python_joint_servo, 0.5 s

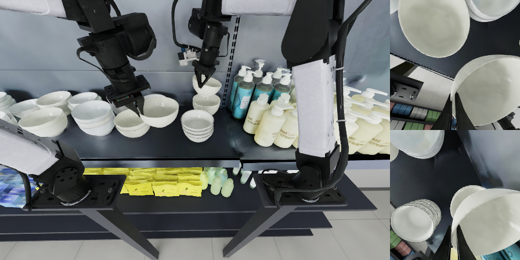R joints 36 120 119 -78 -4 -23, 349 -35 167, 11 18 -98, 87 -50 0, 6. L joints -44 72 64 -73 -2 -74, 168 156 157, 15 -9 -98, 50 -85 15, 3. Camera -174 2 389, 75 -3 -66, -2 -100 2
right.servo_j([0.630, 2.094, 2.073, -1.362, -0.075, -0.403])
right.gripper.move(0.006)
left.servo_j([-0.768, 1.251, 1.113, -1.268, -0.036, -1.295])
left.gripper.move(0.003)

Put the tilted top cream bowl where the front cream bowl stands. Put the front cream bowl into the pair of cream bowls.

right.servo_j([0.632, 2.080, 2.064, -1.350, -0.065, -0.403])
right.gripper.move(0.000)
left.servo_j([-0.768, 1.251, 1.116, -1.269, -0.034, -1.295])
left.gripper.move(0.000)
